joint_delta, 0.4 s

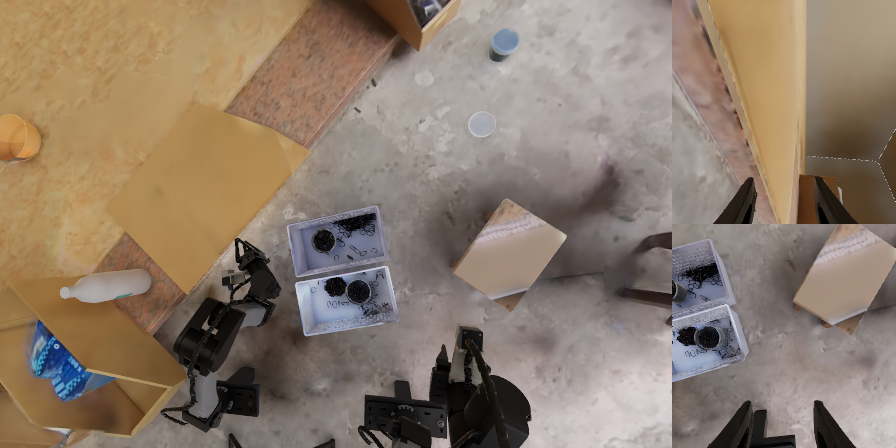R joints -20 70 78 -75 -3 -16, 248 -334 404, 40 -8 -91, -7 -100 6, 43. L joints -21 148 50 79 -58 -104, 443 240 115, 76 62 -18, 17 7 98, 42. Camera 450 -202 1021, 6 16 -99, 2 -99 -16

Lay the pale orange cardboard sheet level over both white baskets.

R450516544468432431501 L499595577503424446499
